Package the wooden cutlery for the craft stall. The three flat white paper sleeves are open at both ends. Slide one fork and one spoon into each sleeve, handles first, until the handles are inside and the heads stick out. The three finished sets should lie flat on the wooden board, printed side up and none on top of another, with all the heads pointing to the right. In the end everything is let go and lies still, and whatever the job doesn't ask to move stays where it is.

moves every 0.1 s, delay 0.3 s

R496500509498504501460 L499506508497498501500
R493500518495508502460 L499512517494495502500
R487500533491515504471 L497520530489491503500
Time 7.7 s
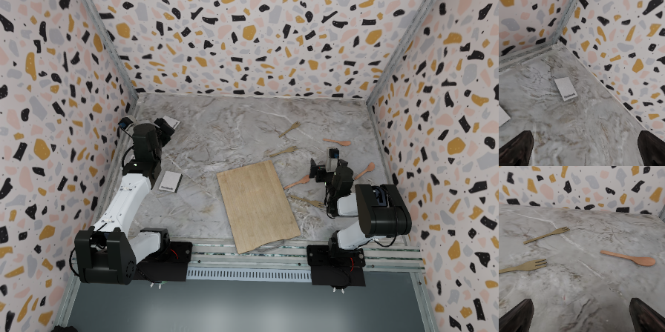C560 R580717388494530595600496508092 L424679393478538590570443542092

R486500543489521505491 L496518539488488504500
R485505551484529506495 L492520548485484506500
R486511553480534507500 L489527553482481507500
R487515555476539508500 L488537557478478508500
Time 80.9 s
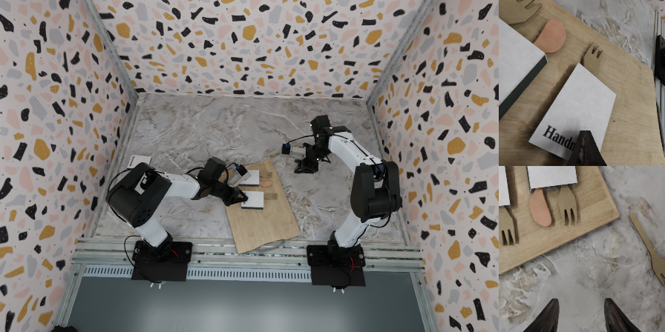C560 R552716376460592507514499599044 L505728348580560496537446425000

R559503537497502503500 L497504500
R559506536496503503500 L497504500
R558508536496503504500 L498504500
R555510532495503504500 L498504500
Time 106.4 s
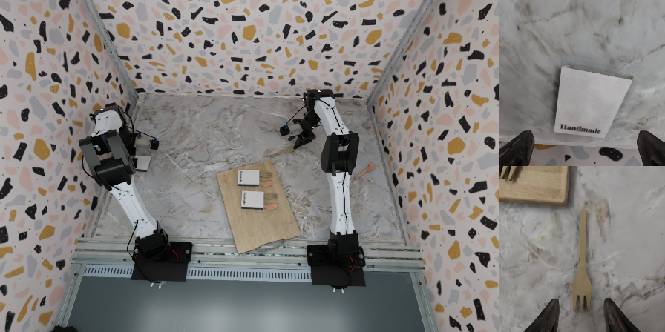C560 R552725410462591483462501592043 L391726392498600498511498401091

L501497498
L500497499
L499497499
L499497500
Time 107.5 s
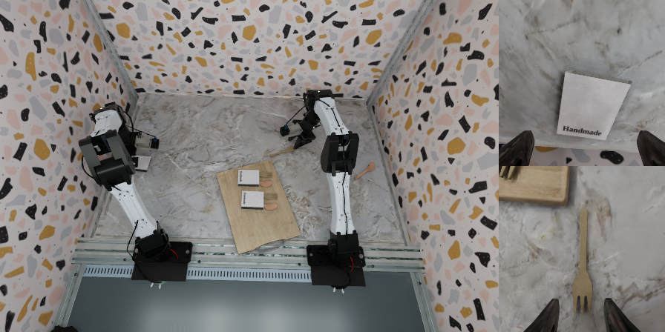C560 R553726410462591482462502592043 L392725392501600499510499401091

hold
R498506500501501500506 L500508498
R497513499500501500506 L500516496
R497518499501502500500 L500523494
R497514504504502501500 L499528495500499501500
R497508507506502501500 L498523500
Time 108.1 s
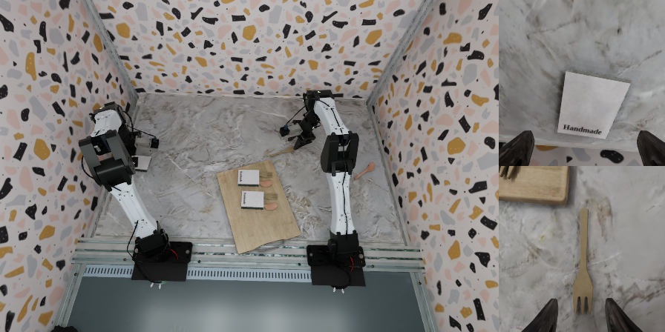C560 R553726409462591482462502592046 L392725392501600499510499401091

R496499510507501501500 L497519503
R496500510507501501500 L496515504
R497501509506500501500 L497514502
R497501508505500501500 L498512501
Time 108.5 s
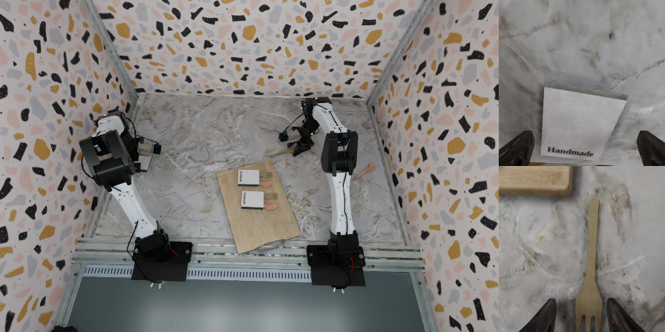C560 R553734407462590479464507593049 L393732390501600498511498401091

R497501508505500501500 L498511499
R497501507505500500500 L499511499
R498501505504500500500 L499511498
R498501505504500500500 L499511498
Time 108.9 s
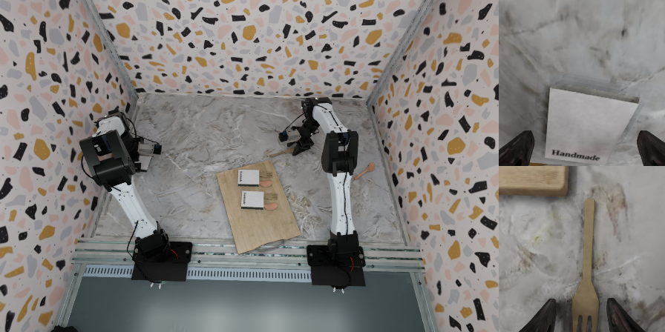C560 R552734408461590481465505593049 L393733391500600500511500401091

R498501505504500500500 L499510498
R498501505504500500500 L499508498
R498501505503500500500 L500508498
R498500505503500500500 L500507497
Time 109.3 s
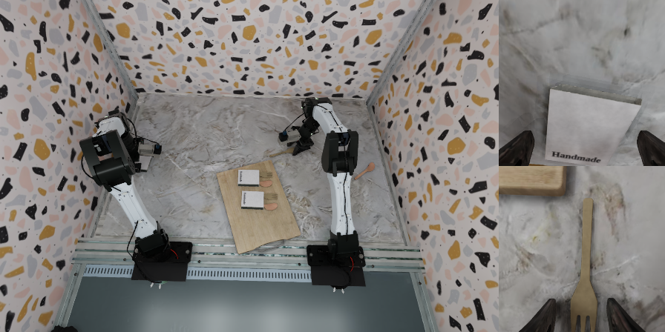C560 R552734408461590481465504593049 L392733391500600501511501401091

R498500505503500500500 L500504498
R498500505503500500500
R498500505503500500500
R498500504
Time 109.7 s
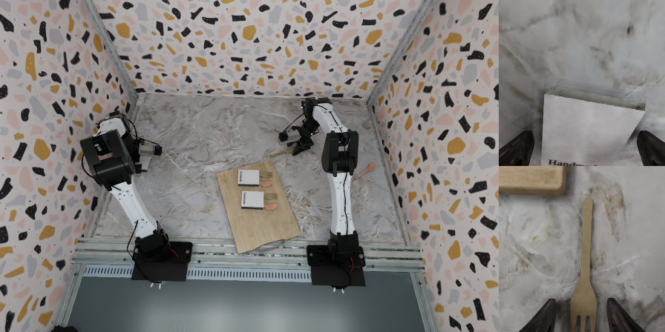C560 R552734408461590481465504593049 L392735390500600499511499401091

R499500502
hold
hold
R499500502502499499461 L500499500500499499473
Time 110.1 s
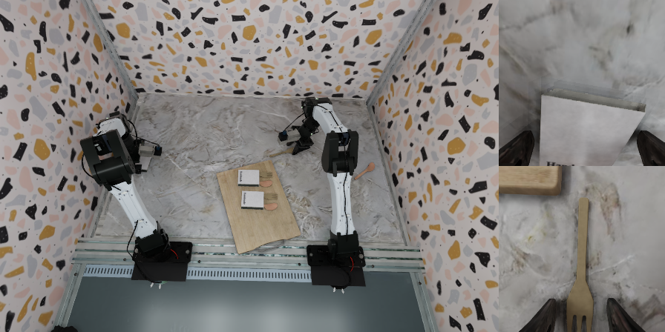C560 R552734409460590483465503594049 L392735390500600499511499401091

R499500502502499499461 L500499500500499499473
R500499498500499499478 L500499501500500500485
R501499496499499499485 L501499501500500500488
R500489498501499499485 L504490500500500500488
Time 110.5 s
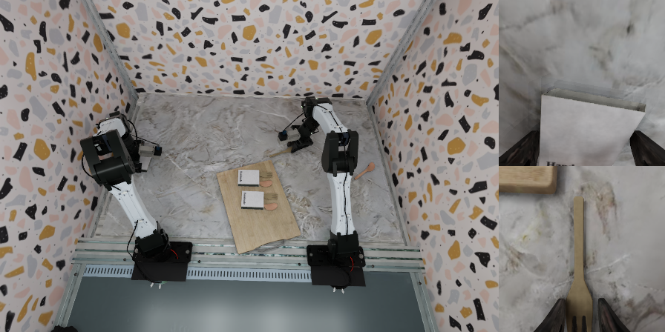C560 R552735410460590485465501594028 L392735390500600499511499401078

R500479500504499500485 L506481498500500500488
R503468494504500500490 L517472493
R505457487503501500490 L526463488
R511452473503503501490 L543457482
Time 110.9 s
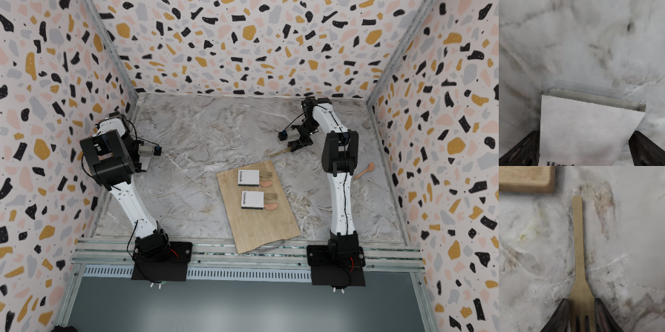C560 R552735410460591485465500594025 L392735390500600499512499401077

R516452460502505502490 L555458474
R523461444501507503490 L566467466
R527468443503508503490 L570475463
R531477441504510503490 L571481461
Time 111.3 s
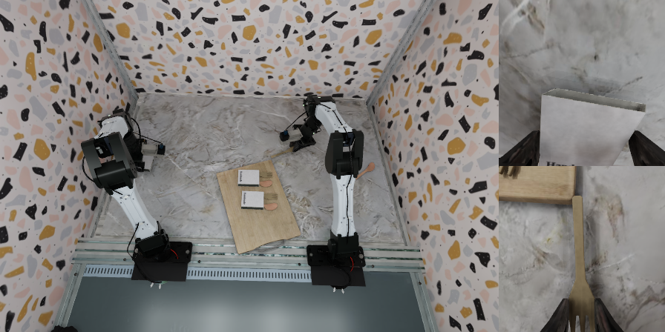C560 R553729406462592486465500594025 L398729387500600498512498401077

R531482442505510503490 L571483462501496500490
R530486442505510503490 L570486462502495500490
R529489442504509503490 L570489462502494499490
R528491440504508503490 L570492461501494499490
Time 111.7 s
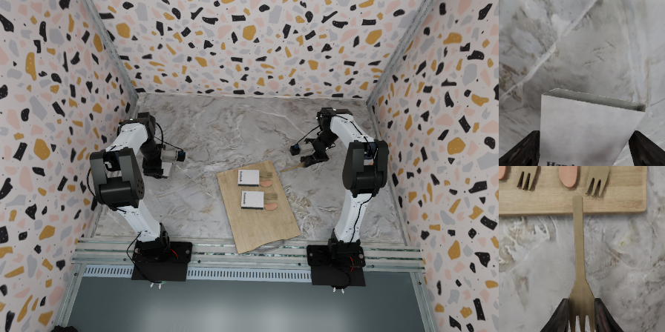C560 R560720382462591484470505595025 L420721376500600498508498400077

R527493437503507503490 L570493462501493499490
R526495435503506503490 L570494462501492499490
R524497432502505503490 L569495461501491499490
R512505437500504503490 L568496461501491498490
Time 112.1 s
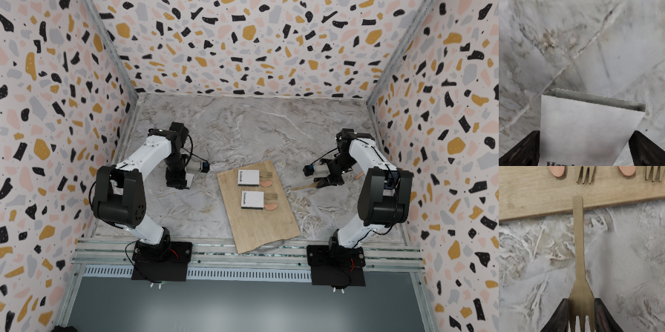C560 R571718356460591489484504599025 L446718362499600499506499400077

R500512444498502503490 L568497461501490498490
R483518465498499503490 L569497463501490498490
R474520484499499503490 L572497466501490498490
R474515499 L574497469502491497490
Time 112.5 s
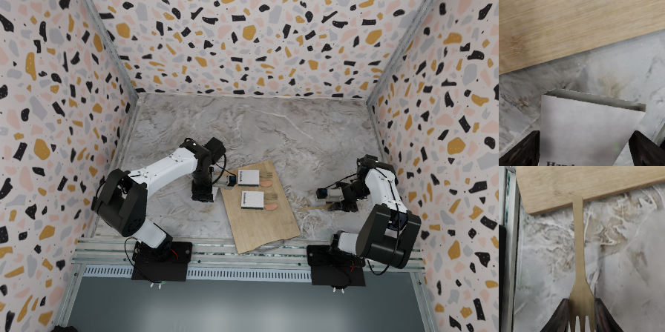C560 R578720335459591496494502600025 L469718348498600499505499400077

R477510508503503502490 L574498468502491497490
R483503512504505503490 L568501470501492497490
R486499511504505504490 L564504472501492497490
R490496509503505505490 L543516482501493497490
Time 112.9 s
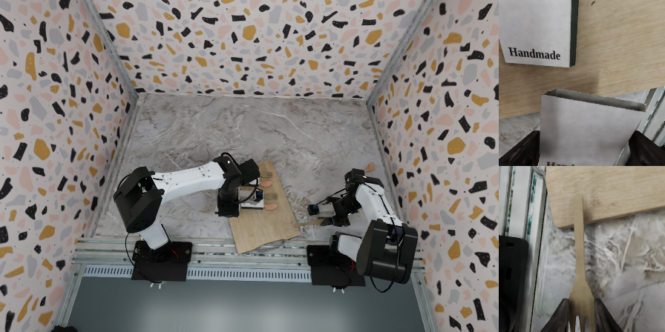C560 R571727325460591490489506599025 L491718335497600499506499400077

R492495507502504505490 L526526491501494497490
R493494506501503505490 L513526498501495496490
R493494505501502505490 L508525501502497496490
R493494504501501505490 L507518501502499496490
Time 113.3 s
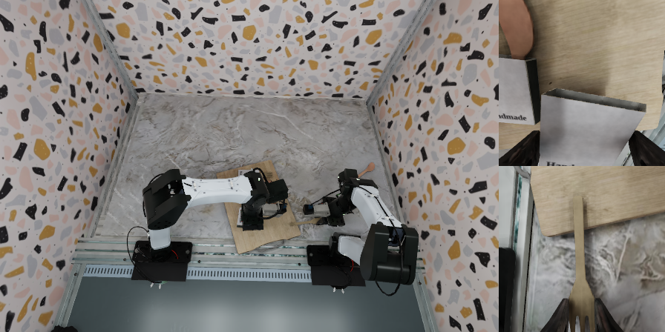C560 R569729327461592493491504600025 L509722325496600499510499400077

R493494504501501505490 L508512502502500496490
R494494504501501504490 L508506502502500496490
R496495503501500503490 L507503502501500497490
R498496503 L504502501
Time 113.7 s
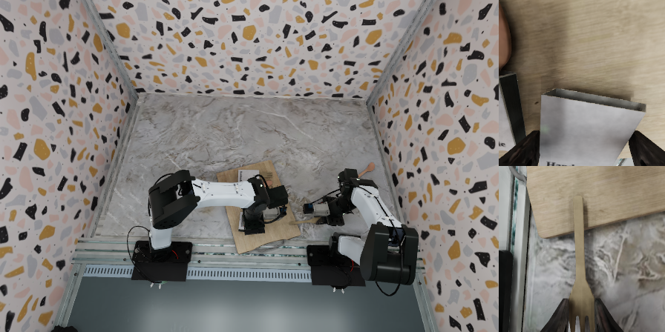C560 R569729327460591494493504600025 L509730325496600499513499401077

R499497503 L503502500
R500498502 L504502500
L504501500
L503501500
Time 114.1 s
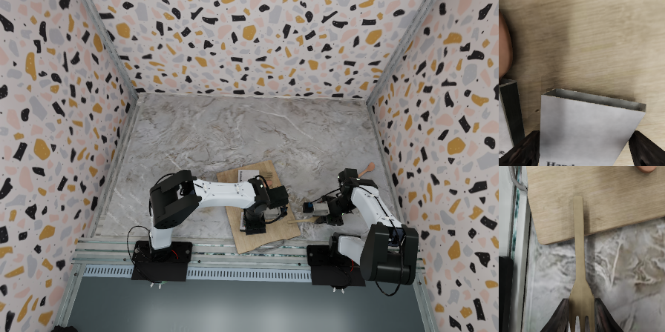C560 R567728328457590494493503600025 L510731325498600499514500401077

hold
hold
hold
hold
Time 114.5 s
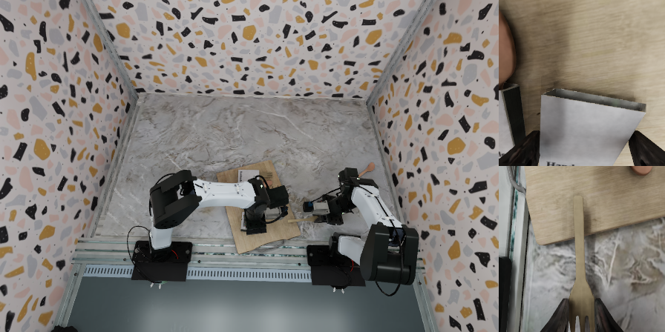C560 R567728328456590495493502600025 L511731325499600500514500401077

hold
L499500500500500500514
L499500500500500500509
L500498499500500500506
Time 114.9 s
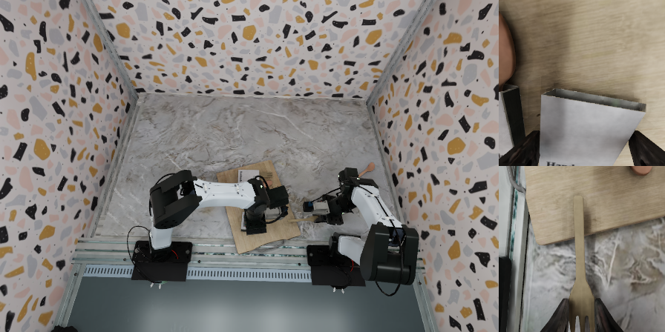C560 R567728328456590495493502600025 L511731326499600500514500401077

L500495500
L501489500
L500483500
L501475500499498495500
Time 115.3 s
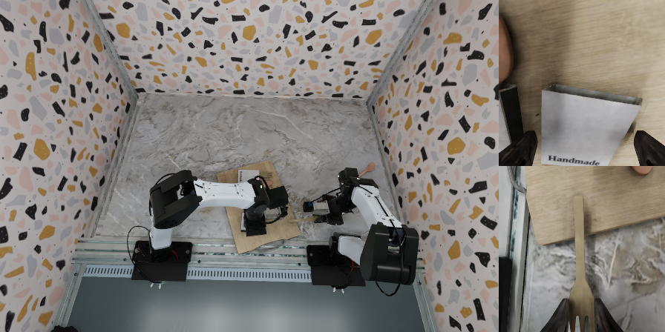C560 R567728328456590495493503600025 L511731325499600500514500401086

L503467501499495490500
L503463501496489480460
L501463502494484472460
L497470501491481467460
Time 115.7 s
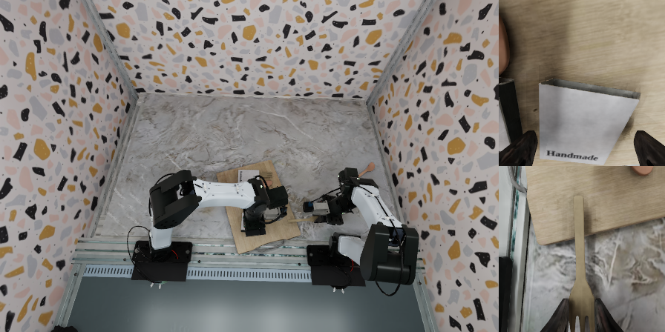C560 R567728328456590495493503600025 L510730325499600498514499401086

L501474501491480464460
R496502501500502499490 L504479501491480461463
R491503501500504500490 L506480503492480459484
R485506502500506500490 L508485504493480459500
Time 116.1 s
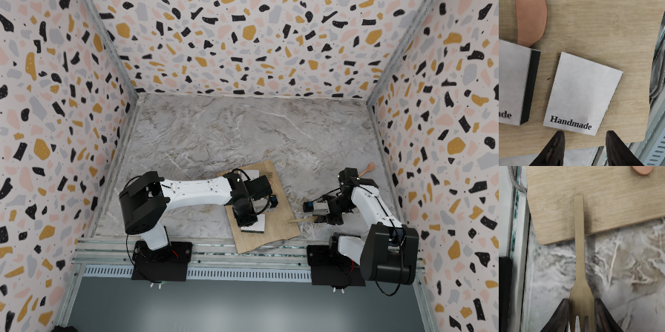C560 R567728328456590495493503600025 L506722325521598493529487405027

R482509503501509500490 L511486506494481460500
R479509502500509500490 L517487507495484462500
R478508503500509501490 L520485510497486465500
R479505506501508501490 L523486511500491472500
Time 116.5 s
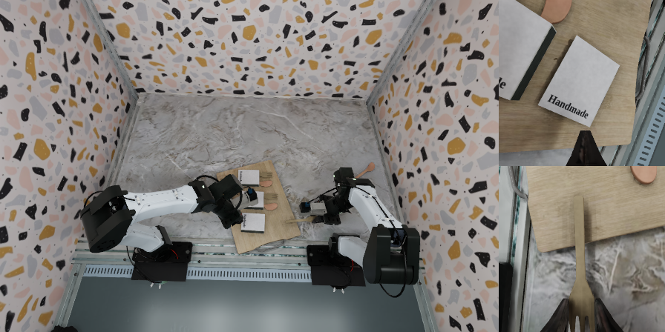C560 R564728328457590494492503600025 L500723323552585491543466416000

R480504506501508501490 L522488512503495479500
R481503506501507501490 L521490512505498484500
R483503506501507501490 L516496511505499489500
R486503506502507501490 L512499509505500491500
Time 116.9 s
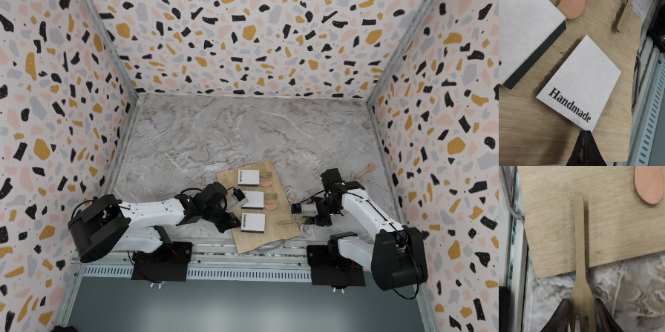C560 R557730327458590494493504600025 L500727322570571494545449427000

R489503506502507501490 L510501508505500493500
R492503505501506501490 L506504507504500495500
R494504505501505501490 L503507506503499497500
R496504505501504500490 L500506505503498499500
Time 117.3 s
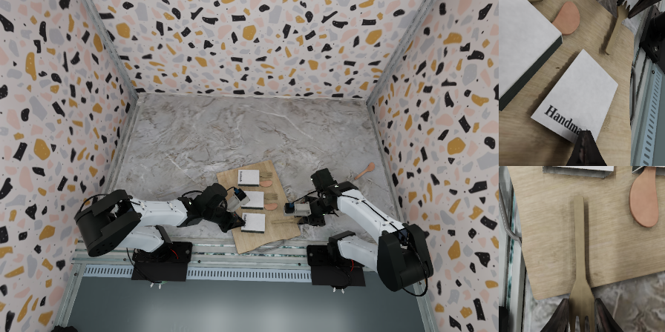C560 R552730328457590494495504600025 L503728324576565495541446426000

R497504504501504500490 L498506504502498501500
R499503504502503500490 L496506504502498502500
R499503504502503501490 L496506504502498503500
R499503504502503501490 L496506504502498503500
